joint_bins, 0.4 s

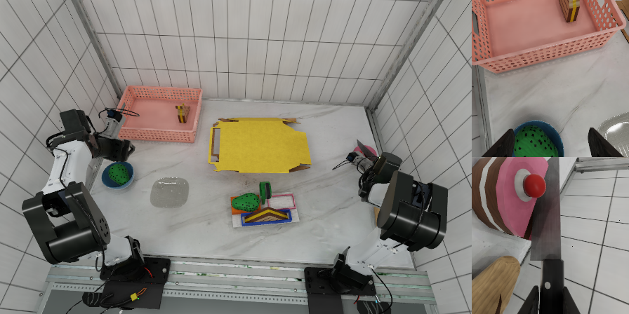R joints -23 96 32 36 11 -84, 377 -497 80, 73 -52 -45, 37 -26 89, 20. L joints 27 81 61 -37 26 34, 347 395 161, 62 -16 -77, -25 -97 -1, 74. Camera -145 0 856, 56 3 -83, 5 -100 1

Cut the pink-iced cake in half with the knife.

130 107 139 116 131 129 0 128 128 128 128 128 128 205
